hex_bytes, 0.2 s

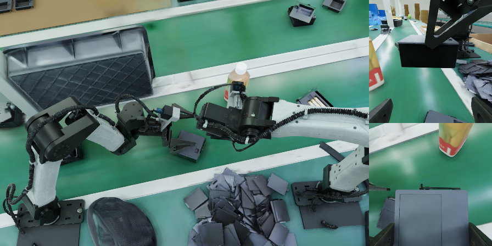R 106 725 343, -6 86 51, 99 11 -6, 81. L 8 782 350, 100 4 -5, -5 -4 -100, 93. Camera 884, -2 90 43, 100 2 0

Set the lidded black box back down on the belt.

88392F83D7E77E47BA45F7EF7FB7FC8027EA7FB000
